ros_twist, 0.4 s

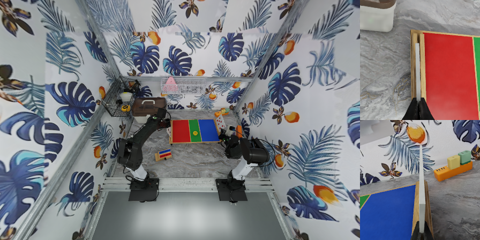R 403 -313 122, 99 9 -14, 5 -96 -26, 4. L 410 165 176, 51 -21 -83, 5 -96 27, 4. Camera -122 62 899, 63 0 -78, 0 -100 1

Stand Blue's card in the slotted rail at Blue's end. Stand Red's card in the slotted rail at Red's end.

right_twist: {linear: {x: -0.001, y: -0.002, z: -0.019}, angular: {x: 0.00, y: 0.05, z: 0.00}}
right_gripper: {position: 0.000}
left_twist: {linear: {x: -0.005, y: 0.005, z: -0.013}, angular: {x: 0.00, y: 0.00, z: 0.00}}
left_gripper: {position: 0.000}
